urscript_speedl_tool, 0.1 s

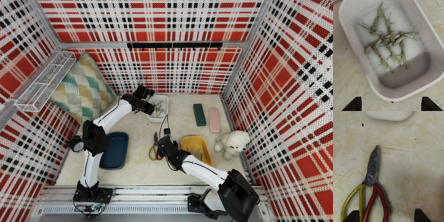R -10 782 350, -22 70 68, 97 10 21, 55. L -121 747 591, 25 85 46, 87 1 -50, 60. Camera 892, 0 79 61, 100 0 0

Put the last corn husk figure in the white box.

speedl(in_tool([0.000, 0.000, 0.000, 0.00, 0.00, 0.00]), a=5) # right
rq_move(94) # right
speedl(in_tool([0.003, 0.000, 0.002, 0.00, 0.00, 0.00]), a=5) # left
rq_move(79) # left
